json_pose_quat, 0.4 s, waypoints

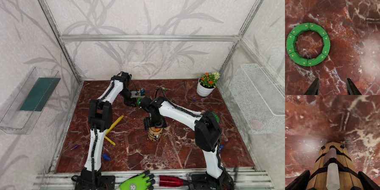R 274 -18 76, -1 0 -100, 13 -99 0, 79. L 460 104 75, -1 -45 -89, -100 -1 2, 43. Camera -124 66 885, 63 -1 -78, -1 -100 1
{"right": {"position": [0.274, -0.018, 0.076], "rotation": [0.002, 0.998, 0.068, -0.004], "gripper": 0.079}, "left": {"position": [0.460, 0.104, 0.075], "rotation": [0.167, 0.694, -0.682, 0.158], "gripper": 0.043}}

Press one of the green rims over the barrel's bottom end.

{"right": {"position": [0.273, -0.018, 0.076], "rotation": [0.002, 0.998, 0.067, -0.004], "gripper": 0.071}, "left": {"position": [0.472, 0.074, 0.066], "rotation": [0.202, 0.688, -0.666, 0.204], "gripper": 0.044}}
